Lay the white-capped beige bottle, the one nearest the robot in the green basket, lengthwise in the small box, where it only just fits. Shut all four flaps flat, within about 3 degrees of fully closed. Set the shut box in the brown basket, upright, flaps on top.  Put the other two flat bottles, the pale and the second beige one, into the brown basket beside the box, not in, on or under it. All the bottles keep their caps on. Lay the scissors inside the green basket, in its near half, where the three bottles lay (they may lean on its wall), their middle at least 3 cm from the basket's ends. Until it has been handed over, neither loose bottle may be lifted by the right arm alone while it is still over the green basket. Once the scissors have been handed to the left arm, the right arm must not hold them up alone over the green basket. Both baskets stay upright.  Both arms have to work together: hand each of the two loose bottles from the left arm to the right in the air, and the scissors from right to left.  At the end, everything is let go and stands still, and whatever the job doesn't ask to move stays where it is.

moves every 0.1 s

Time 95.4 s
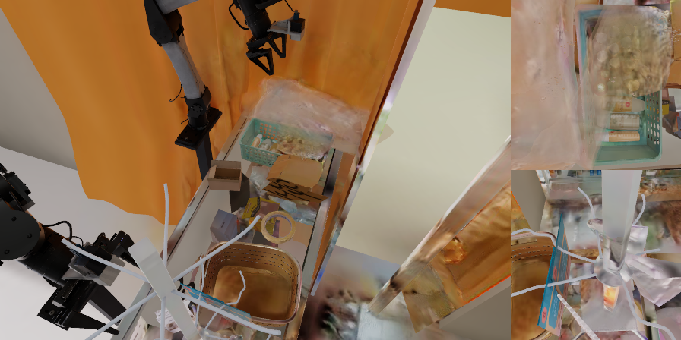C550 R454630292579554472465503406094 L514631451542588479461496408094

L492510491501507502460
L484519483503515504460
L484518484503514503460
L482517481503518502460
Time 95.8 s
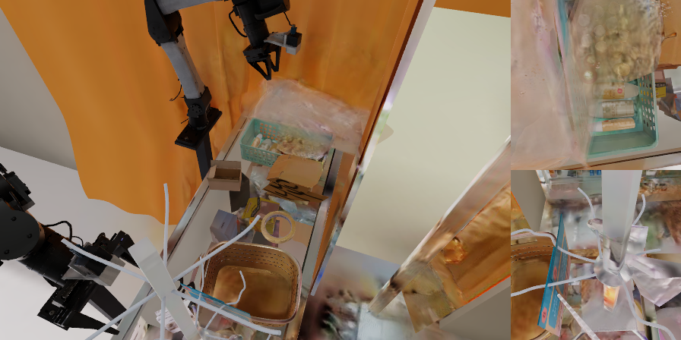C550 R454630292579554472465503406094 L510636448535591478453496412046

L480517479502520501462
L484513482501517501481
L482515480501519502500
L481517477501521502500
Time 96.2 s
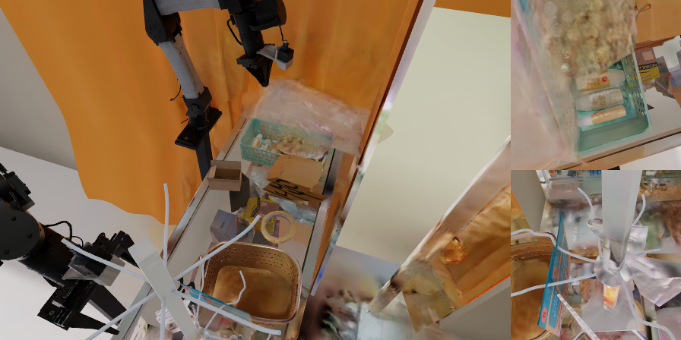C550 R454630292579554472465503406094 L504643443527593476438497422006

L476524474503525504500
L474525471502527504500
L475524472502526504500
L475524473502526504500
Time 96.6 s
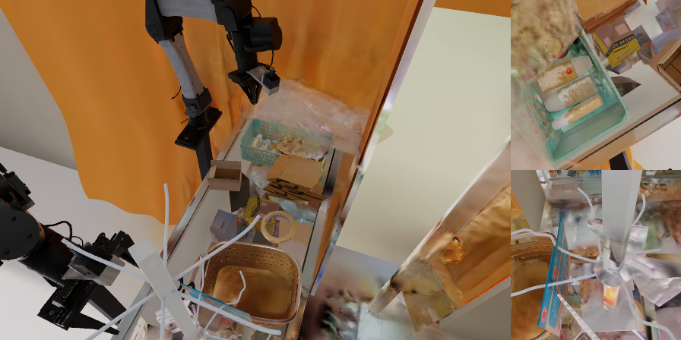C550 R454630292579554472465503406094 L496652435514596475419496441006

L475523473502526505500
L475525473502527505500
L475527472502527506500
L475529472503526507500
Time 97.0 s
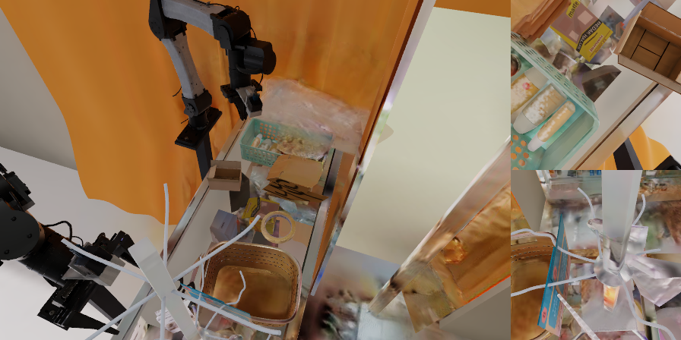C550 R454630292579554472465503406094 L489659429503597477408494462006

L476527473502525507500
L479524476502522506500
L481520480501518506500
L487512487500512504500
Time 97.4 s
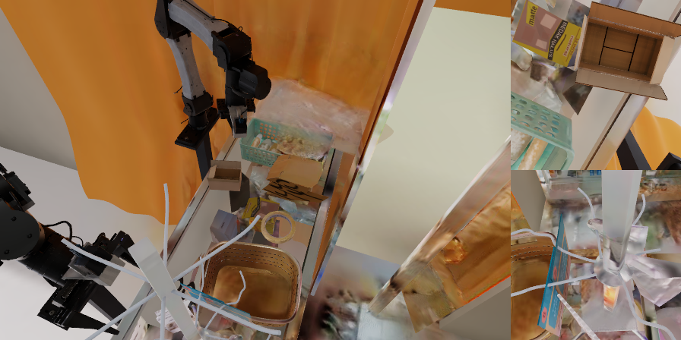C550 R454630292579554472465503406094 L483668421492598482402490485006

L488510490500510504500
L488509491500509504500
L487511491501509505500
L487511492501508505500
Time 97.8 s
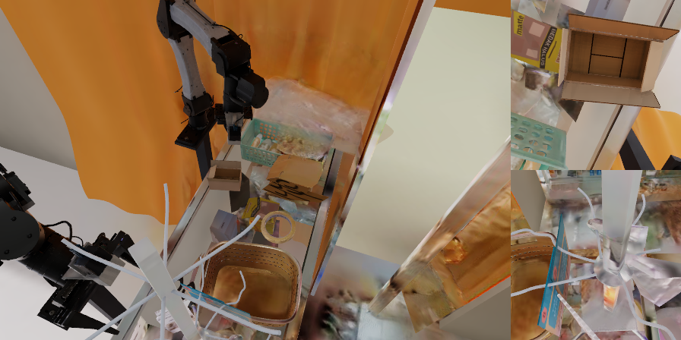C550 R454630292579554472465503406094 L481670419490598483401489493006

L488509493501507505500
L489507494500507505500
L489507494500507505500
L489508495501506505500
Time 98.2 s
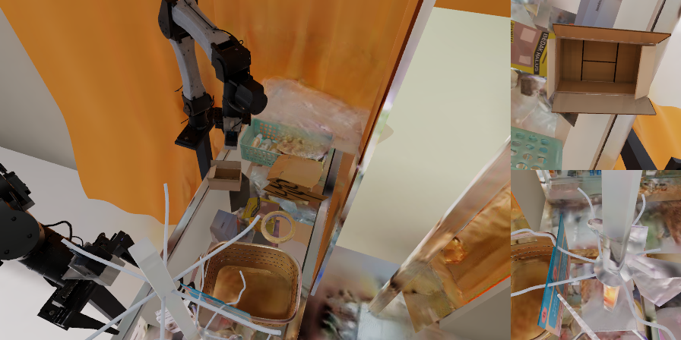C550 R454630292579554472465503406094 L479672417488598484401487499006

L489507496501505504500
L490505498501504504500
L492503499500503504500
L493502500500502504500
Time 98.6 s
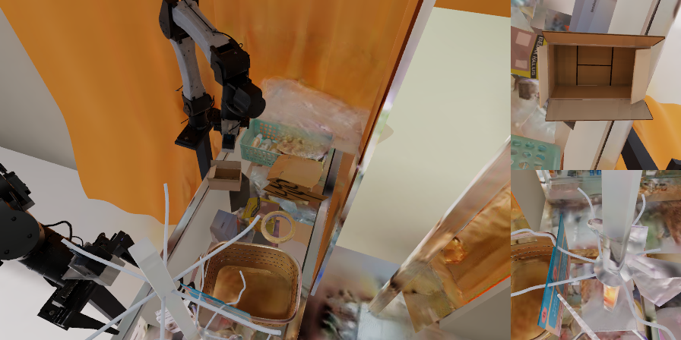C550 R454630292579554472465503406094 L478673416487598485401487502006

L493502500500502504500
L493503501501501504500
L493503501501501504500
L493503501501501504500
L493503501501501504500
L493502501501501504500
L494502501501501504500
L495501501
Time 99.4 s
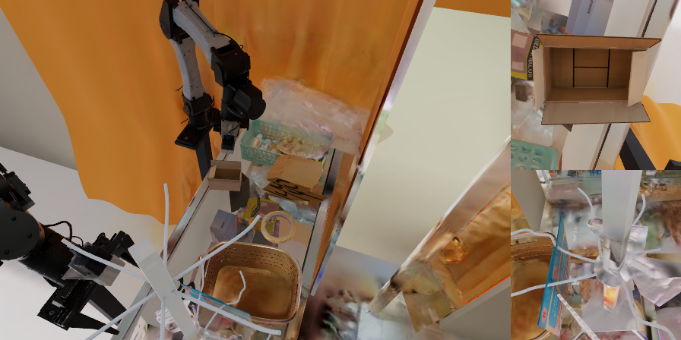C550 R454630292579554472465503406094 L478673415485598485401485502006

L496500501
L497500501
L497500501
L497500501
L497500501
L497500501
L497500501
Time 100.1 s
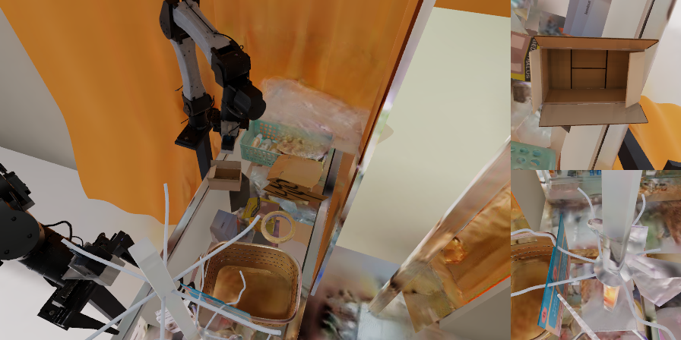C550 R454630292579554472465503406094 L477673415484598485401484502006

L498500501
hold
hold
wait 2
L497511491501502503500
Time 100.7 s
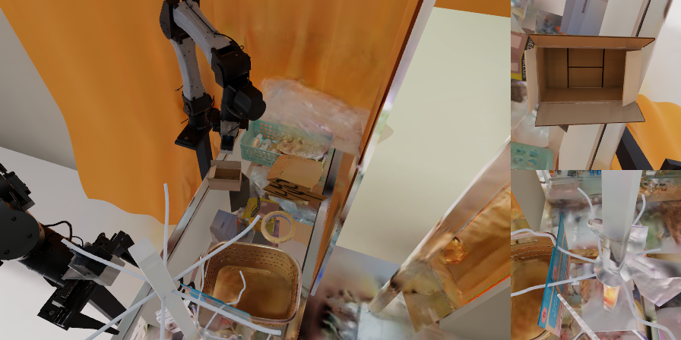C550 R454630292579554472465503406094 L477674416483597485401484503006

L495522482502503507500
L495522482502502507500
L497524480501502506500
L497524480499501506500
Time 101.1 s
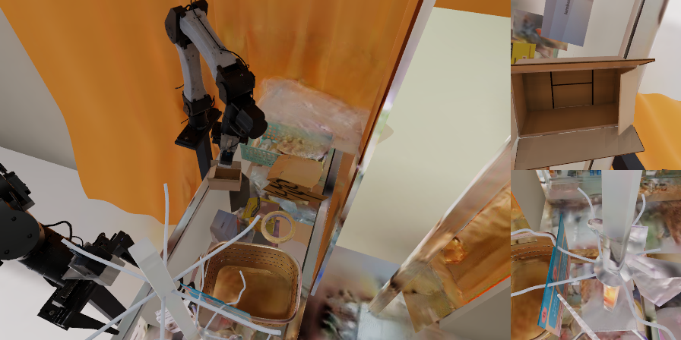C550 R454630292579554472465503406094 L475681411474596491403475506006

L497528483499500506500
L497532487499500506500
L498530492499499505500
L499528493498499504500
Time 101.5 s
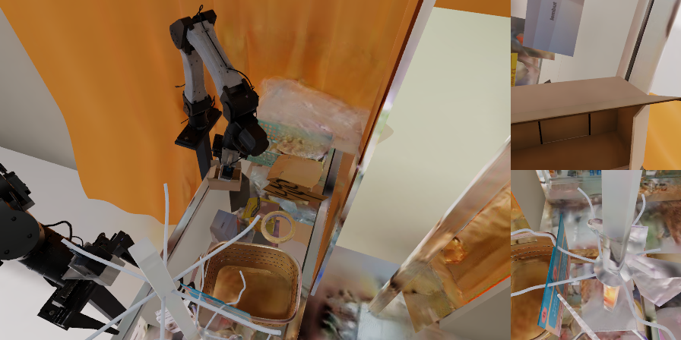C550 R454630292579554472465503406094 L473691409467594493406468506006

L496517494497499500500
L492507495497500496500
L490497495496499491500
L490489496496499487500
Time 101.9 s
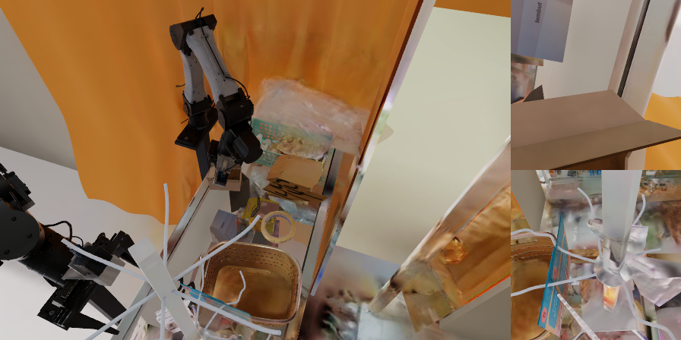C550 R454630292579554472465503406094 L468695409468594493405468508006

L494485497495497483500
L497485498496496480500
L497490499497495478500
L498493500497495477500
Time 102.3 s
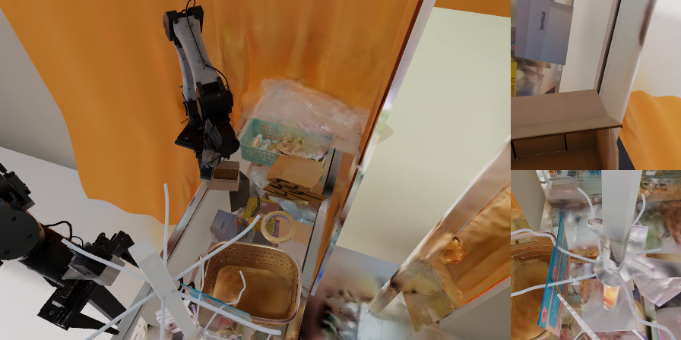C550 R454630292579554472465503406094 L464692409483598491402485512006

L503495499498494482500
L509496498498494487500
L516477496498494495500
L517457497498495500500
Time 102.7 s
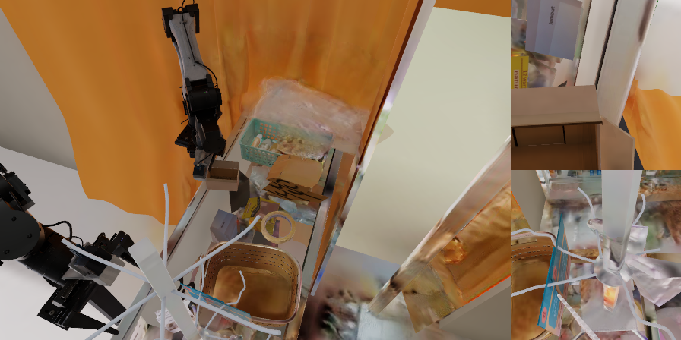C550 R454630292579554472465503406094 L463690409492599491401493510006

L525454506497498502500
L529462517497502504500
L527477530499505505500
L525486534500508505500
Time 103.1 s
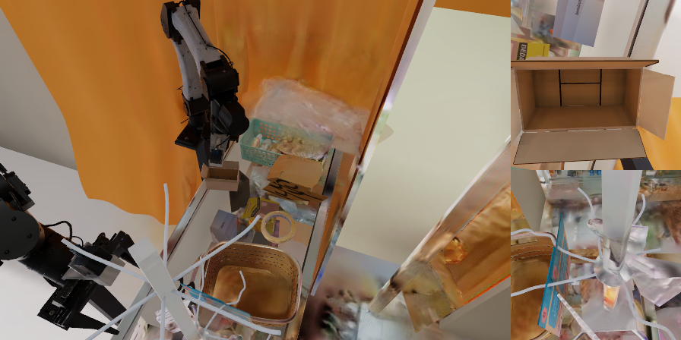C550 R454630292579554472465503406094 L472681412488599489401489506006

L526490531497511504500
L529492530496512503500
L521492521495510502500
L521494521496511502500
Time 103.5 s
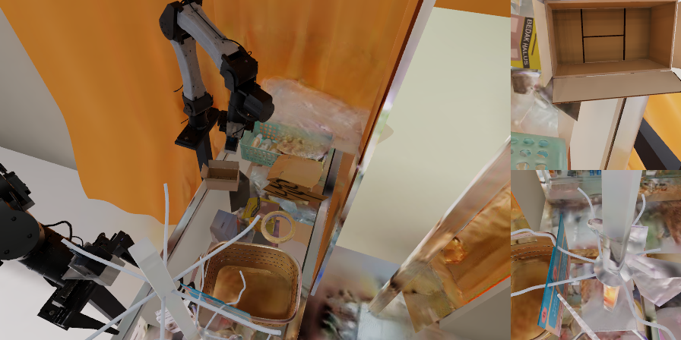C550 R454630292579554472465503406094 L481680424482598489402483512006

L524495522496511502500
L530497528496511503500
L524497522497509502500
L522497522497511502500
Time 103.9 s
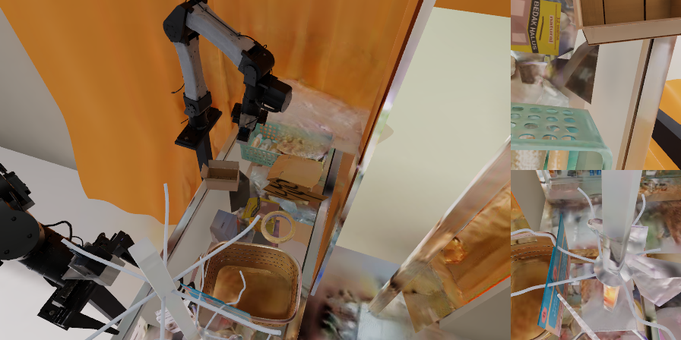C550 R454630292579554472465503406094 L489681432477597488404480519006

L524497523496511502500
L528498527496511503500
L523498524497509503500
L517497520498509502500
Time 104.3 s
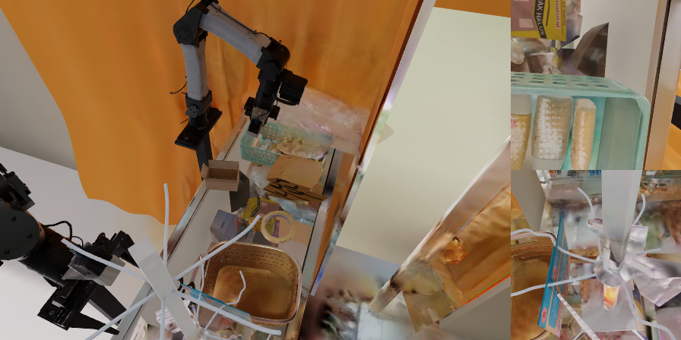C550 R454630292579554472465503406094 L497681439474596487406478525006

L513496517498509502500
L514496517499507502500
L513497516500506502500
L510497514500505502500
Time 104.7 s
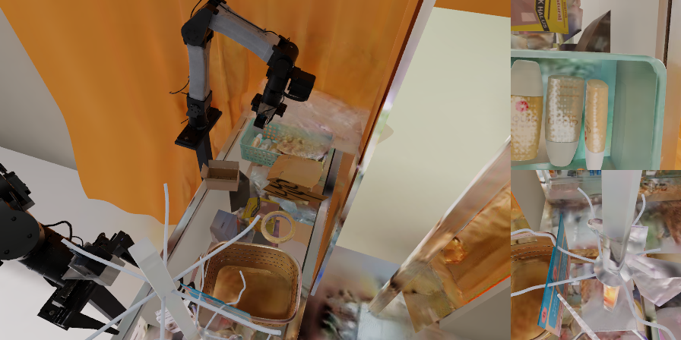C550 R454630292579554472465503406094 L502682444471595486408476532006

L507497513501504502500
L506497513501503502500
L505497512501503502500
L505497512502502501500
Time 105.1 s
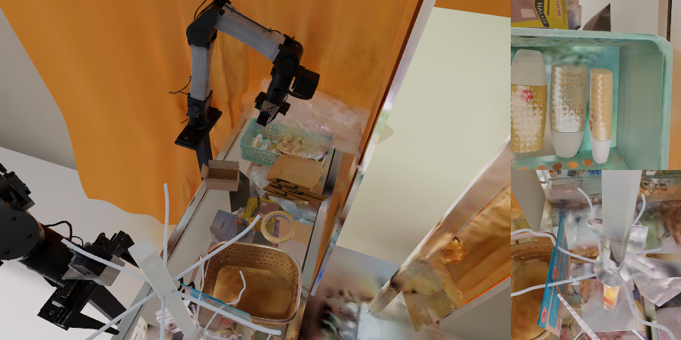C550 R454630292579554472465503406094 L505682446469594486409476535006

L506497512502502501500
L504497511
L502497509
L500497507
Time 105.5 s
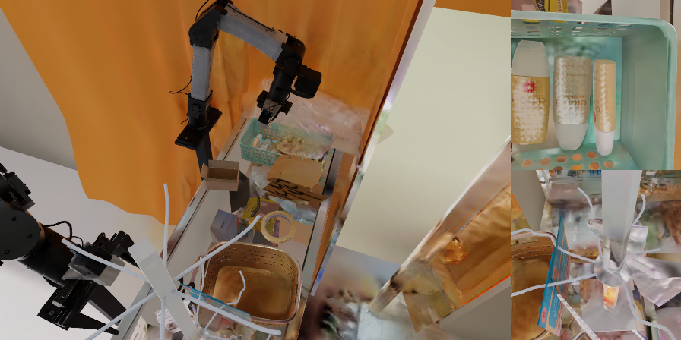C550 R454630292579554472465503406094 L506682447469594486410476536006

L500497506
L500497506
L500497506
L500497506
L500497506
L500497506
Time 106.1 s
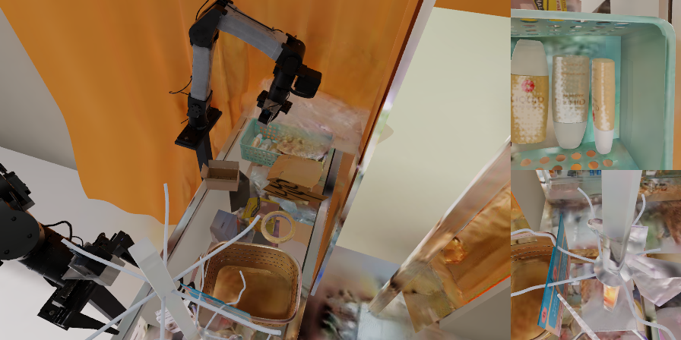C550 R454630292579554472465503406094 L506682448469594486410476536006

L500497505
L499498504
L499499502
hold
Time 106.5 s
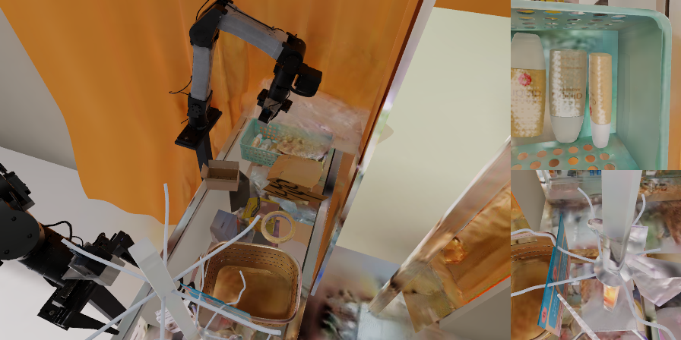C550 R454630292579554472465503406094 L506681449468594488410475536006

hold
hold
L492510495496499503524
L484521490491497506524
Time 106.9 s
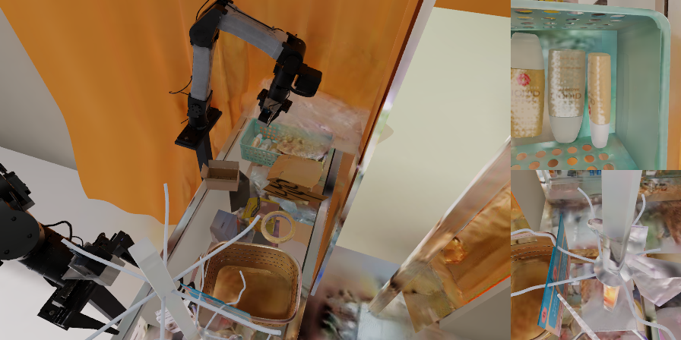C550 R454630292579554472465503406094 L505682449467594487410474536023

L479530487488496508513
L480531484487495507500
L491522485489496503500
L496520486491497501500
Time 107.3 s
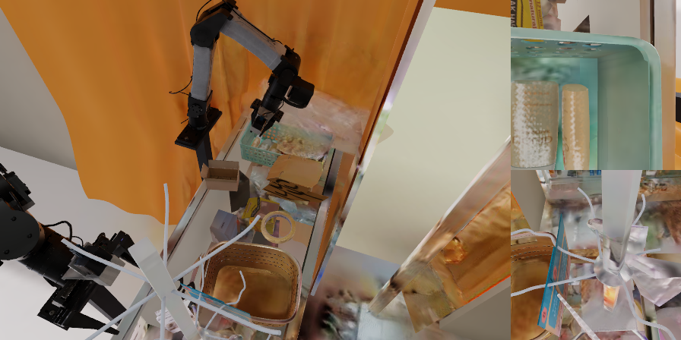C550 R454630292579554472465503406094 L498690446460589479412469535029

L498520488492498500500
L497518490494498500500
L498517491495499500500
L500515492496499499500
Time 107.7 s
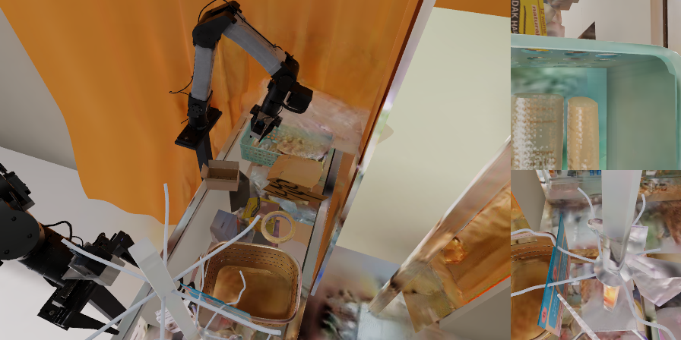C550 R454630292579554472465503406094 L498694445460588476411469535029

L499514493496499500500
L497511494497499500500
L497510493497499500500
L497510493497499500500
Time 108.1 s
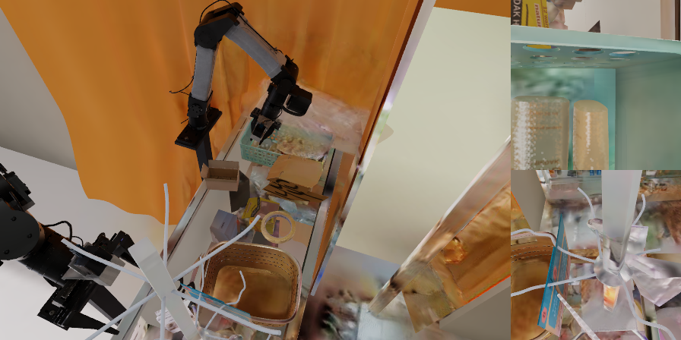C550 R454630292579554472465503406094 L498698445461589475411470535029

L497511493
L496512494
L496510494
L496507494
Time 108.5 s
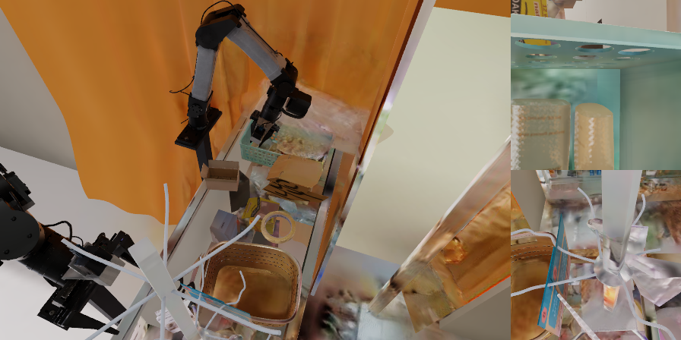C550 R454630292579554472465503406094 L498700445461588475411470535029

L497505494
L497504494
L496504494
L497503495
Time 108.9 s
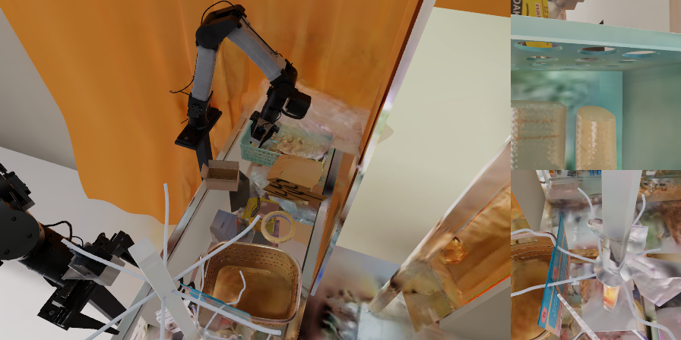C550 R454630292579554472465503406094 L498701444461588474411471535029

L498502496
L497501496
L497501496
L497502496
L497501496
L497501496
L497501496
L497502496
L497501496
L497501497
